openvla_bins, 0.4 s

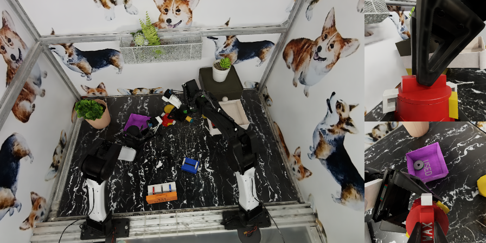R -55 -27 936, -70 28 66, 40 -61 69, 16. L -77 -2 971, 79 -55 27, 60 77 -20, 56. Camera 954, -1 -56 -83

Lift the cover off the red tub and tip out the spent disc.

133 116 116 132 126 130 1 130 129 127 128 128 128 116
